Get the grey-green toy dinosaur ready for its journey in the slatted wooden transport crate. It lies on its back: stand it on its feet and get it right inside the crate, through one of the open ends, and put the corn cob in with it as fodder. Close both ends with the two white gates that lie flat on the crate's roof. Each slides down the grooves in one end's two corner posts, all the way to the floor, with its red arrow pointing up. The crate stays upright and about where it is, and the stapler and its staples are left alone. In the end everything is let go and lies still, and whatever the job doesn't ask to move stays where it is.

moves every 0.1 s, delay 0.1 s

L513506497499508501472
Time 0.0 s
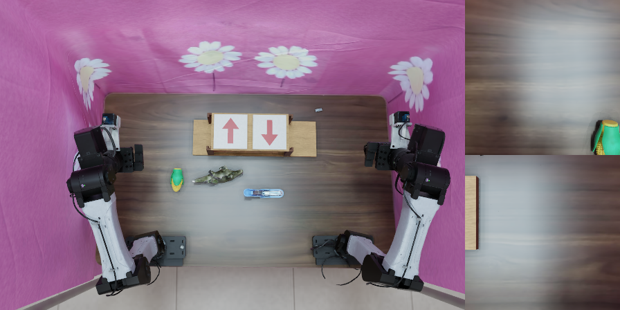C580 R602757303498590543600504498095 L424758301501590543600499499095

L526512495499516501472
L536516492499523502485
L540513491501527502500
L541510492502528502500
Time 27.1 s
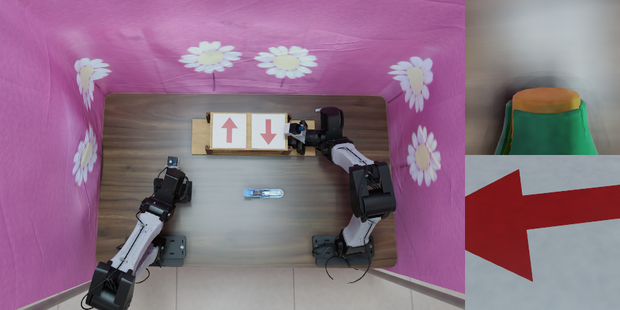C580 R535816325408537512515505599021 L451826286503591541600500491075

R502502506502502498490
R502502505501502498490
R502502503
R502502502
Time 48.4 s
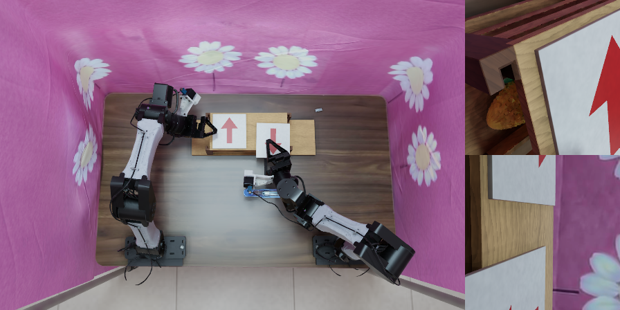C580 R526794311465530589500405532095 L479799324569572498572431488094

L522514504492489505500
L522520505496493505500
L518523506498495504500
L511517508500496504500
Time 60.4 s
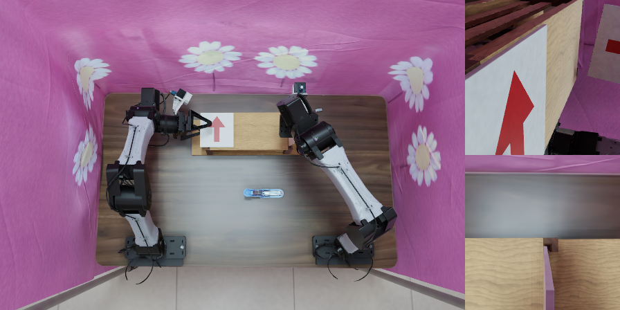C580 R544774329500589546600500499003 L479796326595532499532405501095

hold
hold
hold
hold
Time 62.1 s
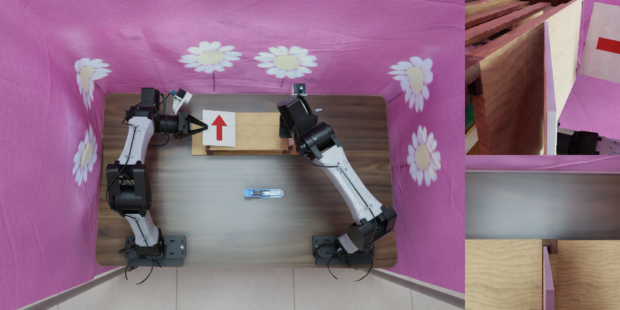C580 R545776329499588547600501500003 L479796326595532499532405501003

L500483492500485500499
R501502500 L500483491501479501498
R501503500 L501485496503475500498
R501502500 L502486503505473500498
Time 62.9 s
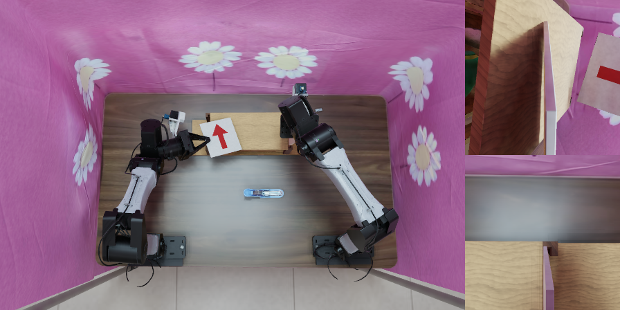C580 R545775329499587548600501500003 L482795315588535533531406517003

R500502500 L496487508504467499498
L495488507504466499499
L494488507504466498499
L493489506504465498498
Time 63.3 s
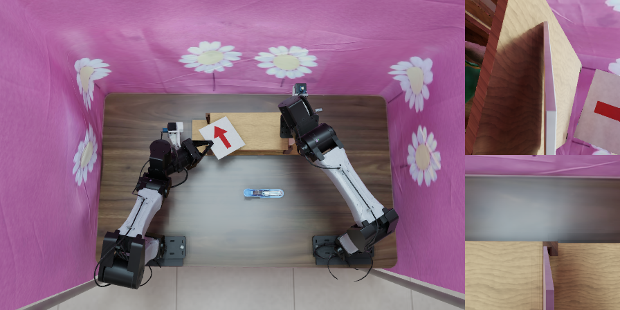C580 R545775329499587548600501500003 L484794313576537554528407524003

L491489506505465498499
L490489505505464498499
L488489505505463498499
L486489505505463497499
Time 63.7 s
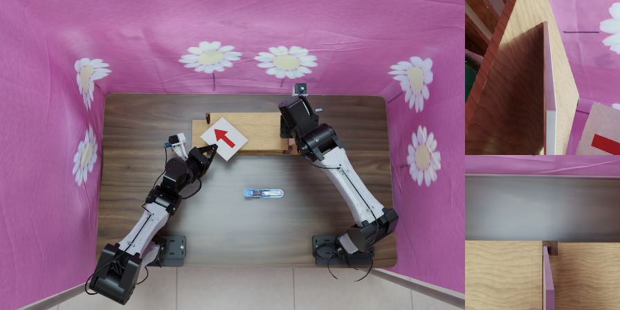C580 R545775329499588548600501500003 L488794310560538571524407529003

L484492505505463497499
L482494505505464497499
L481495506505469497499
L481497507504473497499
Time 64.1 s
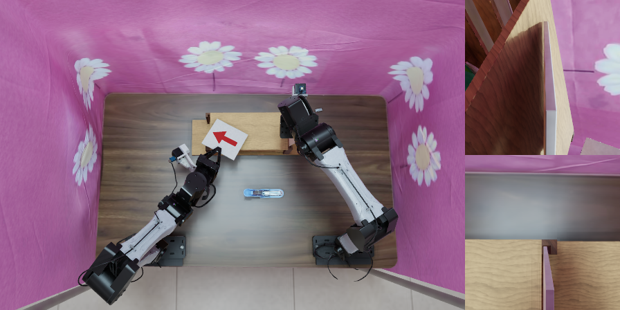C580 R545776329499588548600501500003 L490794309541537584517407533003

L481499507504476497499
L483501505504478498499
L485502504503479499498
L486502503503482500498
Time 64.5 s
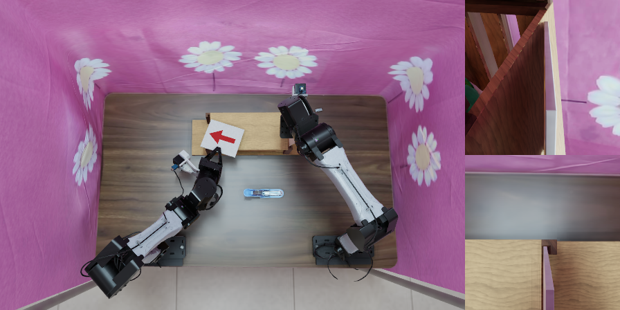C580 R545776329499588548600501500003 L489795310528534590510406533003

L484502503502486500498
L484501503502489500498
L485501502501492500498
L487501501501493500498
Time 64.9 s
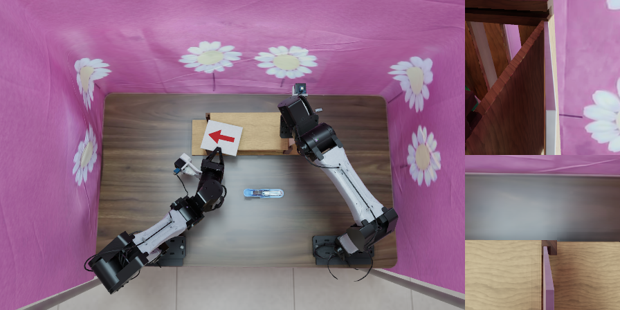C580 R545775329499588548600501500003 L488796310522533592508406533003

L488501501501494500498
L490501500501495500498
L493501500501497500498
L495500500
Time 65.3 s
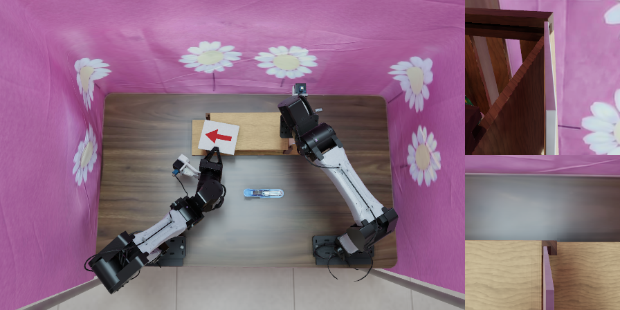C580 R545775329499588548600501500003 L486796310518533593506406532003

L497500500
hold
hold
hold
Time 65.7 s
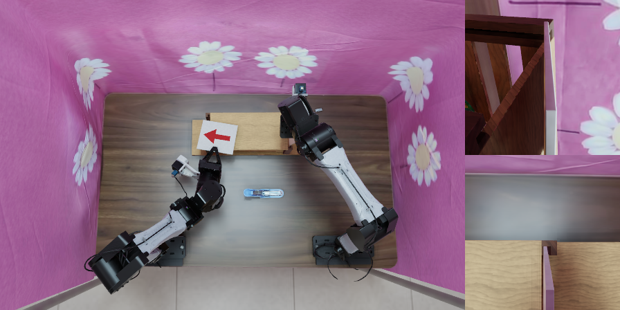C580 R545775329499588548600501500003 L486796310517532593506405532003

hold
hold
hold
hold
R500504500 L501500499500501501540
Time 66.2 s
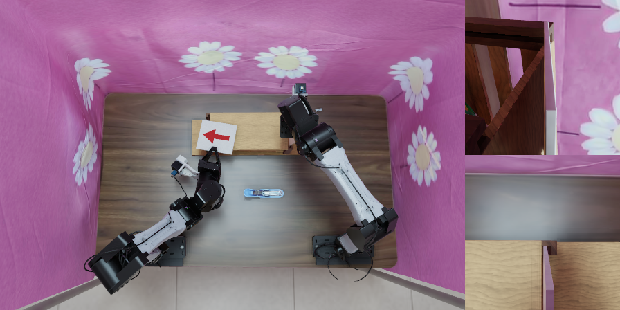C580 R545775329499588548600501500003 L485796310517532593506405532003

R500508500 L501500499500501501540
R500511500 L502499500500500500540
R500515500 L503496501501500499540
R500511500 L503495501501500498540
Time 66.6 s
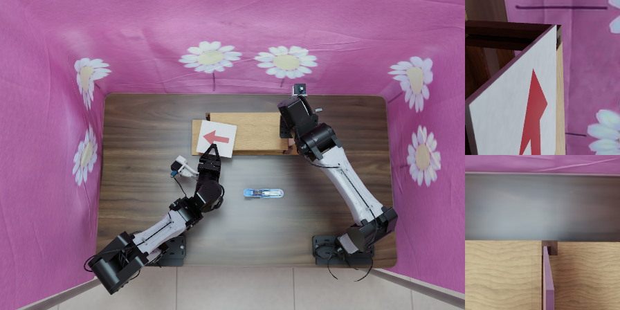C580 R545777329500588547600500500003 L485797310516534593508406533058

R500506500 L503495501501500498527
L503495501501500498511
L503495501
L502495502
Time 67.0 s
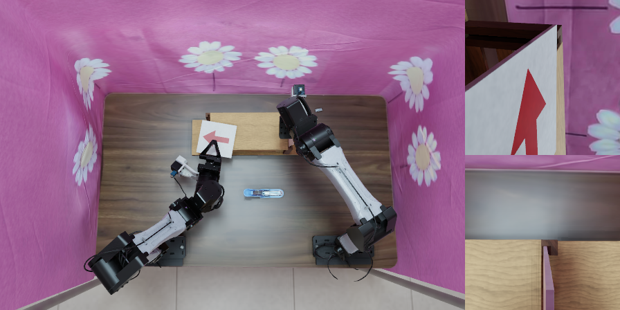C580 R545779329500588547600500500003 L485797310516534593508406533094

L502495502
L502496502
R500497500 L501497501
R500495500 L500503497
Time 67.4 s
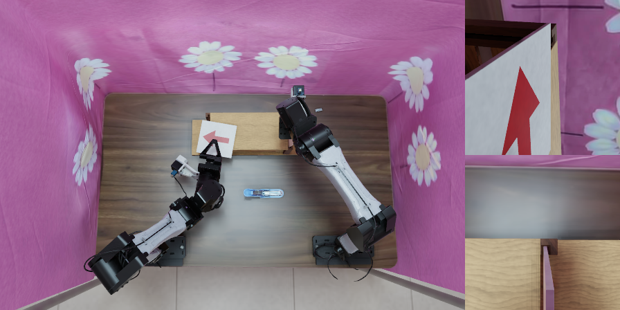C580 R545781329500588547600500500003 L485796310517533593507406533094

R500495499 L499507493
R500496499 L494511491495506501500
R500497499 L489516489489512504500
L486518490484517507500
